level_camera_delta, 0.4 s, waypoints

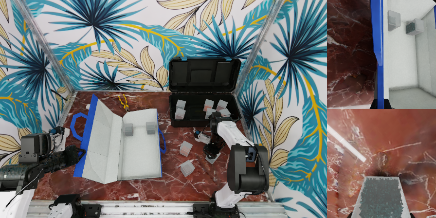R 256 820 363, 7 99 -9, 68 2 73, 50. L -315 639 286, 34 73 60, 88 -47 7, 5. Camera 884, 1 78 62, 100 -1 0

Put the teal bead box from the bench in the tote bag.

R455406503509473504489 L500500500500501500495
